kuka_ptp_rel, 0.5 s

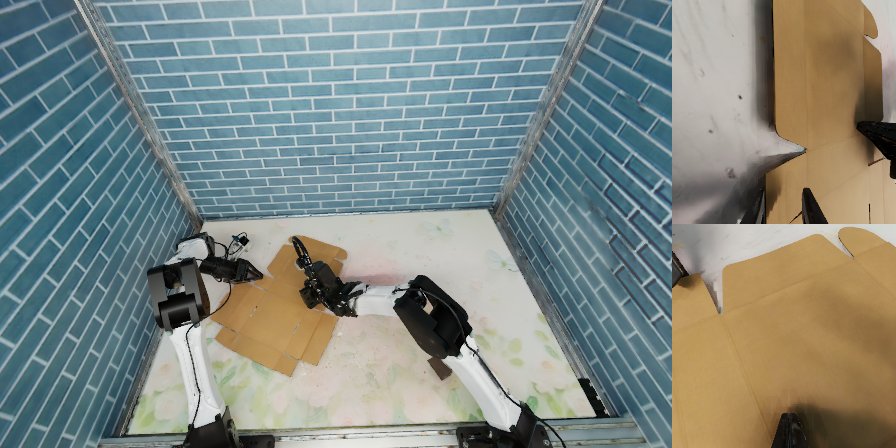R joints 49 138 94 5 8 6, 430 146 16, 61 49 -62, 62 -79 -1, 0. L joints 16 142 111 -65 49 36, 466 307 24, 13 -75 -65, -31 -65 69, 24. Camera -115 43 857, 69 0 -72, -3 -100 -3

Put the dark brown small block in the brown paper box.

R: PTP_REL {A1 0.04, A2 -0.06, A3 0.32, A4 -0.58, A5 -0.07, A6 -0.11}
L: PTP_REL {A1 -0.63, A2 -2.62, A3 -1.02, A4 -0.47, A5 -0.14, A6 -1.64}
L: GRIP(23.9)
